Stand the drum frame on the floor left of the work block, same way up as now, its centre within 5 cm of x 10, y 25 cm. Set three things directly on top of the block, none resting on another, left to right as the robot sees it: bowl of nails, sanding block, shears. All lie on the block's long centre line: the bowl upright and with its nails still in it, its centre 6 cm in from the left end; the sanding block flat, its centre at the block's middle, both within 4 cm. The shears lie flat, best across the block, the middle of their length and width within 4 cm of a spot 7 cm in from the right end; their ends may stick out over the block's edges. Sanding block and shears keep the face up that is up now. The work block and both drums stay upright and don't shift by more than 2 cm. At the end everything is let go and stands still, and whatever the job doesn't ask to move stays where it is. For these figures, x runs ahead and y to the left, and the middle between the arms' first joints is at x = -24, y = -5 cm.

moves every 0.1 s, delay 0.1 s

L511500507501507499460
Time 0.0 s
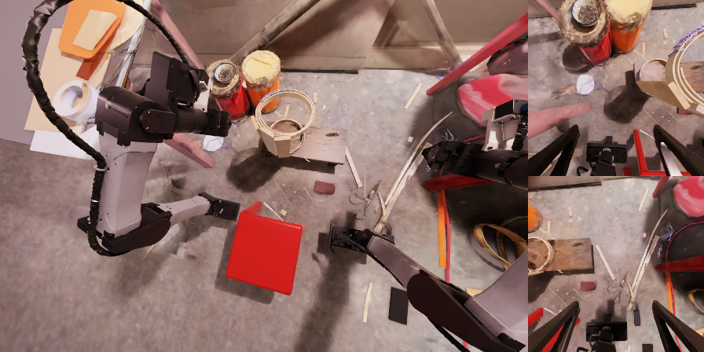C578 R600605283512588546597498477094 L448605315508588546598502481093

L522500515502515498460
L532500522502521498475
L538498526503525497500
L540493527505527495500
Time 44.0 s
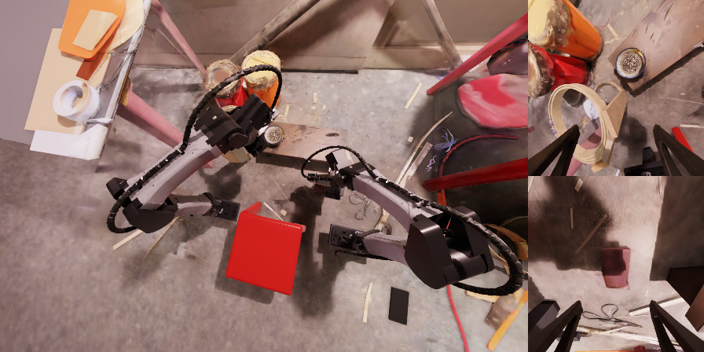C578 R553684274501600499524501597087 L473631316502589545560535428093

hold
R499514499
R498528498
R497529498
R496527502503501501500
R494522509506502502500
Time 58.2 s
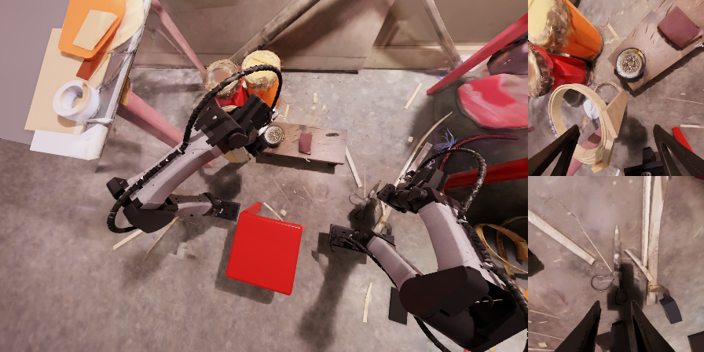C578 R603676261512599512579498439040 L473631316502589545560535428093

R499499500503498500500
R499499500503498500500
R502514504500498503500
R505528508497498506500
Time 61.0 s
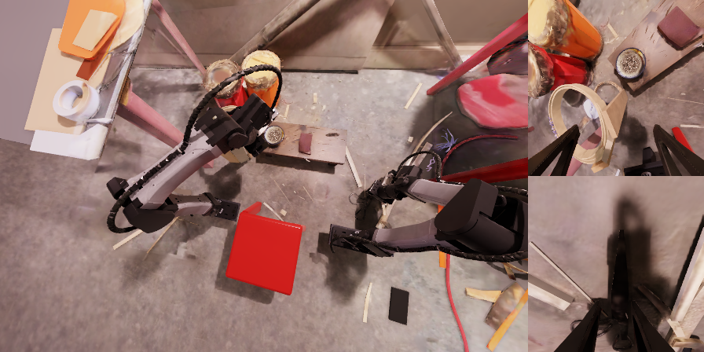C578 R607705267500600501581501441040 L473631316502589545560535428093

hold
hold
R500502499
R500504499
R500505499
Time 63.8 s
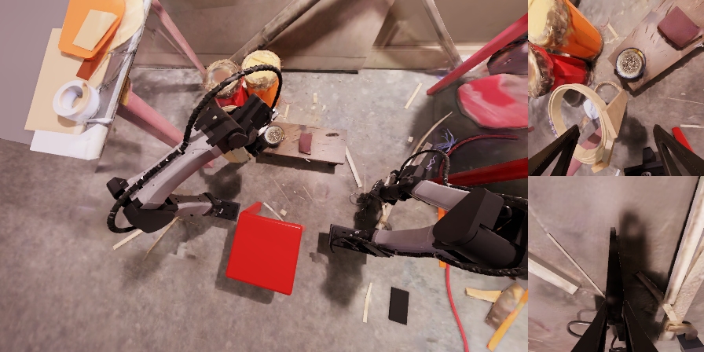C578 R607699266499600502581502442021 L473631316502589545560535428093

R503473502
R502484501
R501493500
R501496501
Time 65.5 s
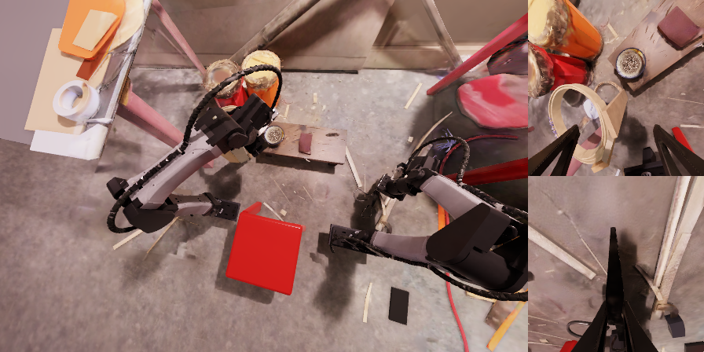C578 R605686272501600503584501446021 L473631316502589545560535428093

R468467529496495502490
R468479521494496503490
R470488519493497503490
R471498521492497503490
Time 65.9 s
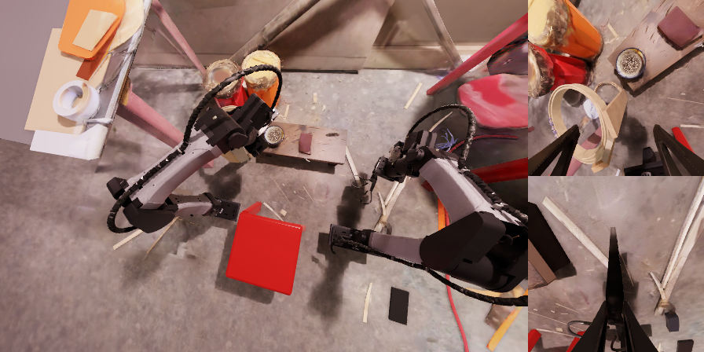C578 R596672287502600507589502454021 L473631316502589545560535428093

R472504526493496502490
R472507528494495501490
R472507530495495501490
R473507531496495501490
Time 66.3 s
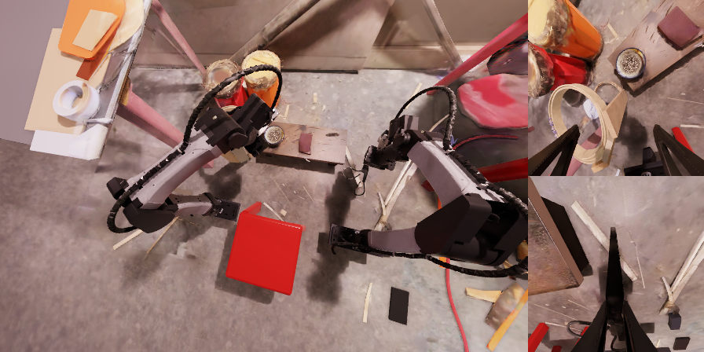C578 R587670297500600504592501461021 L473631316502589545560535428093

R474507532496495500490
R474508531496495500490
R473509531495494500490
R474510530495494500490
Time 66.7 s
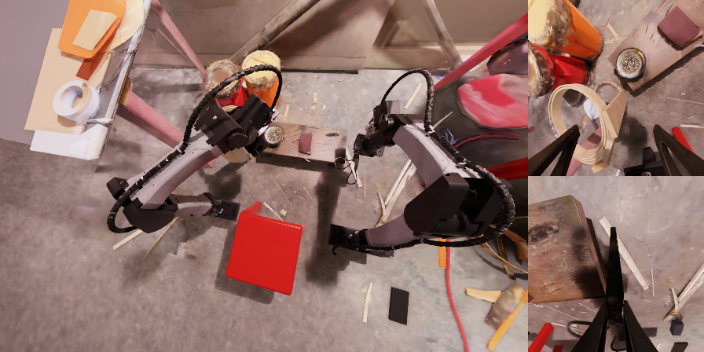C578 R578669309500600504595501468021 L473631316502589545560535428093

R474510530495494500490
R475511527495494499490
R477511524495494499490
R482511516494495499490
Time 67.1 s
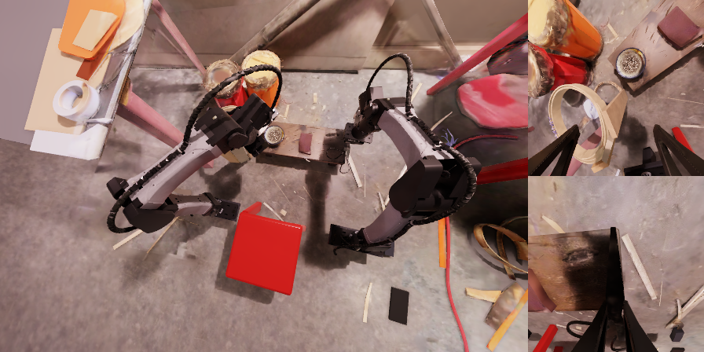C578 R570669322500600504597501475021 L473631316502589545560535428093

R487517510494497499490
R492521505494498499490
R493524503494498499490
R493524503495498499490
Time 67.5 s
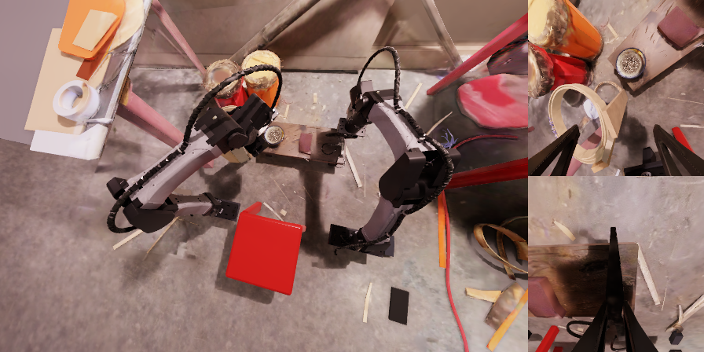C578 R566671327500600503598501479021 L473631316502589545560535428093

R493521503496498500490
R494518503497498500490
R496518502
R497520501
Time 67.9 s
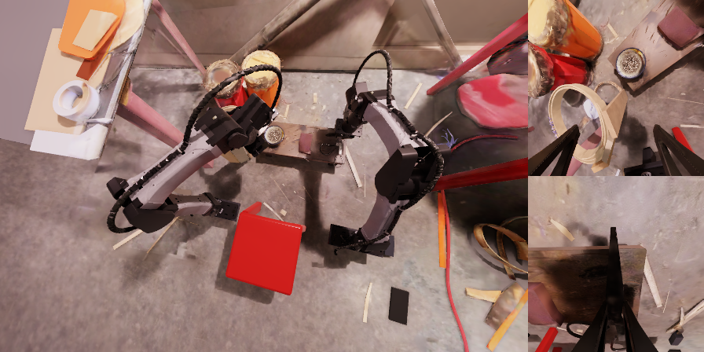C578 R565674328500600501598500480021 L473631316502589545560535428093

R497522500
R497522500
R497521498
R497520497497499500490
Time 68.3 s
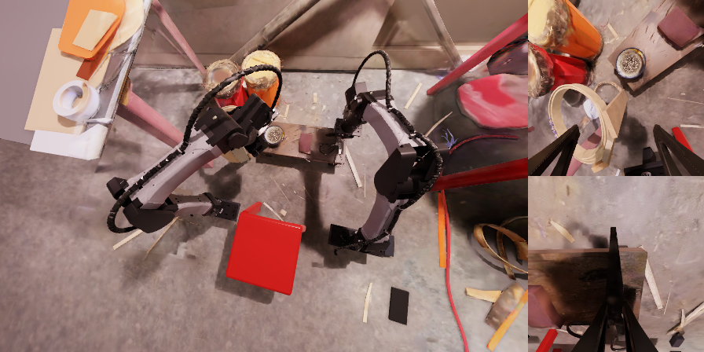C578 R565675329500600501598500480021 L473631316502589545560535428093

R497520496496499500490
R497519495496499500490
R497519495496499500490
R497517496497499500490
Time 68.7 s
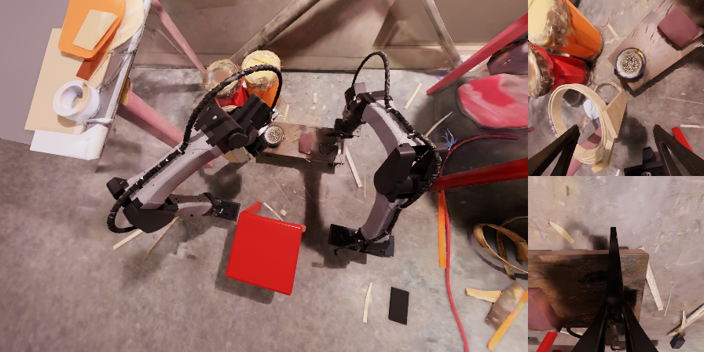C578 R564676329500600501598500480021 L473631316502589545560535428093

R498510497
R499503500
hold
R500498501
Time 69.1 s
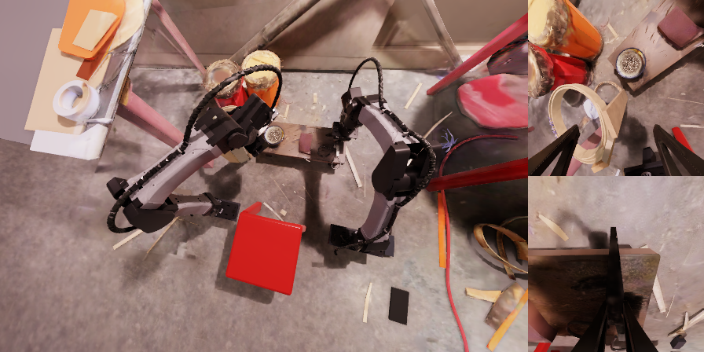C578 R564680328500600498598500480021 L473631316502589545560535428093

R500498501
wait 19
R501499499500500500520
R500499500500500500520
R501499500500500500517
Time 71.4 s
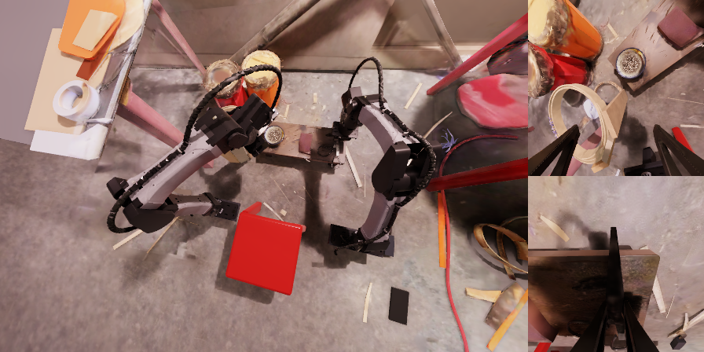C578 R564680328500600499598500481031 L473631316502589545560535428093

hold
hold
hold
R500482499
R500462498
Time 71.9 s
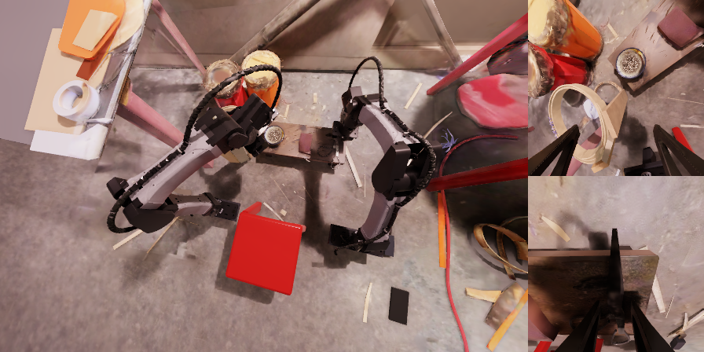C578 R564679328500600499598500481040 L473631316502589545560535428093

R501444495500501500540
R501435490500501500540
R502434478499501500534
R502437471498501499514
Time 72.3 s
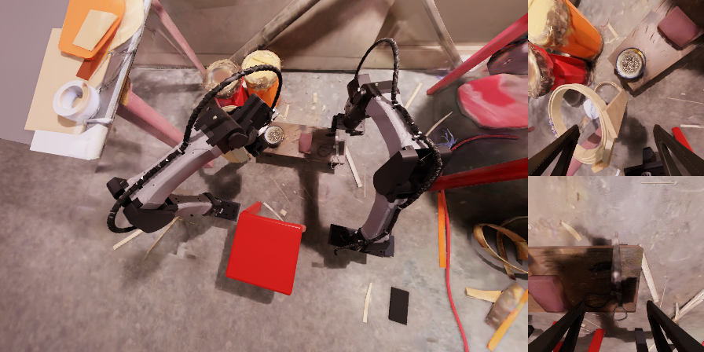C578 R564664329500600501598500481082 L473631316502589545560535428093

R503441466496501499508
R502443467496501499500
R502462475497501500500
R501480481496501500500
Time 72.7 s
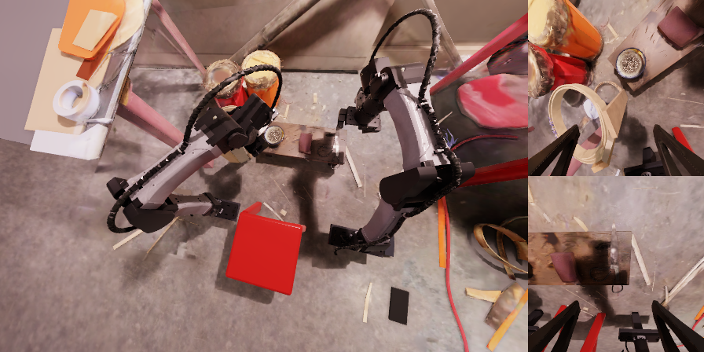C578 R564645323500600502598500481093 L473631316502589545560535428093

R501495487496501500500
R500500494
R500501497
hold
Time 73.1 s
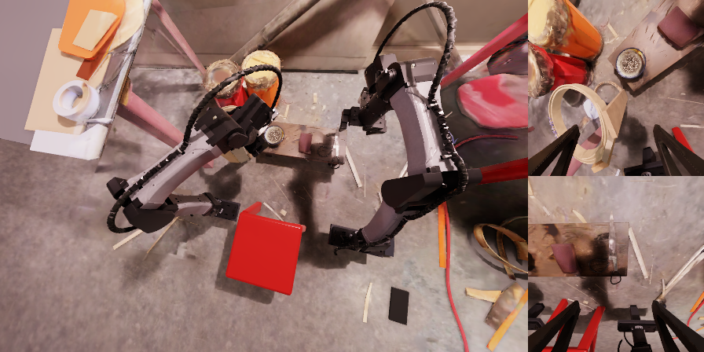C578 R564642319500600499598500481093 L473631316502589545560535428093

hold
hold
hold
hold
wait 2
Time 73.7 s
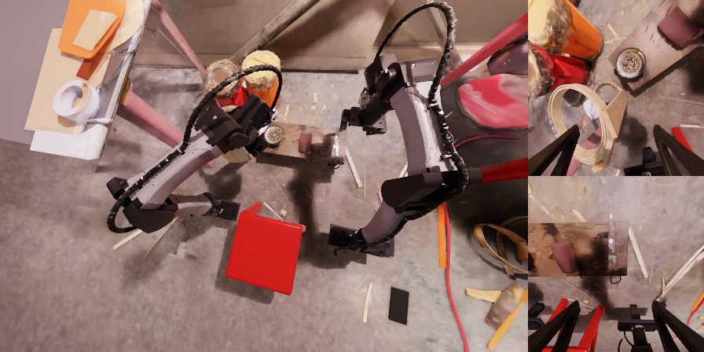C578 R565642319500600499598500480093 L473631316502589545560535428093

hold
hold
hold
hold
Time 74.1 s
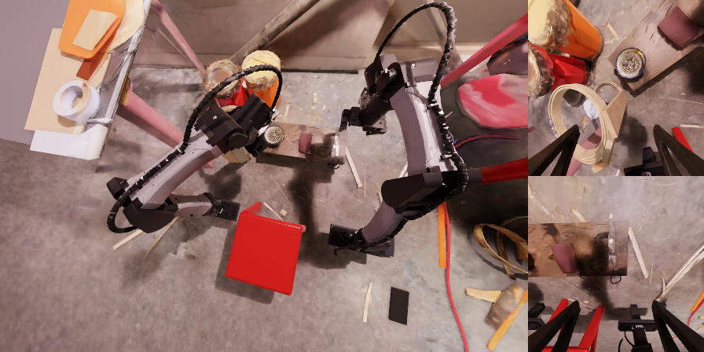C578 R565642319500600499598500480093 L473631316502589545560535428093

hold
hold
hold
hold
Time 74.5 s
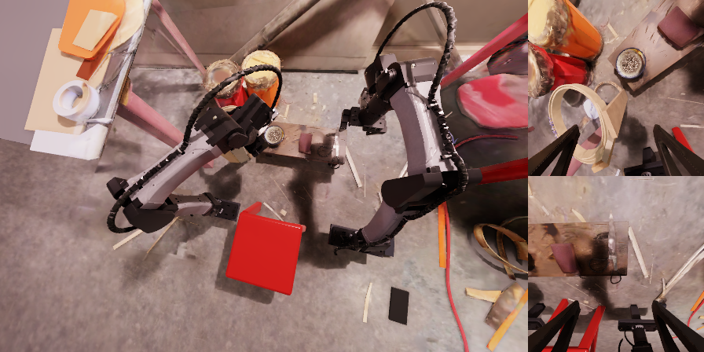C578 R565642319500600499598500480093 L473631316502589545560535428093

done
